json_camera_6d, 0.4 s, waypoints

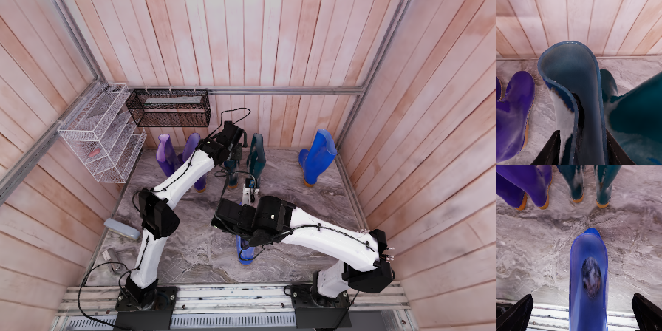R -8 157 640, -15 8 99, 99 6 14, 93. L -71 -64 898, 6 -11 99, 100 0 -6, 39. Camera 900, 0 -64 -77
{"right": {"position": [-0.008, 0.157, 0.640], "rotation": [0.044, -0.995, 0.092, 0.988, 0.056, 0.142], "gripper": 0.093}, "left": {"position": [-0.071, -0.064, 0.898], "rotation": [-0.010, -0.994, -0.105, 0.998, -0.003, -0.065], "gripper": 0.039}}

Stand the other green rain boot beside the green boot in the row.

{"right": {"position": [0.000, 0.158, 0.641], "rotation": [0.018, -0.997, 0.074, 0.995, 0.025, 0.100], "gripper": 0.094}, "left": {"position": [-0.073, -0.061, 0.895], "rotation": [-0.011, -0.995, -0.097, 0.998, -0.004, -0.066], "gripper": 0.000}}
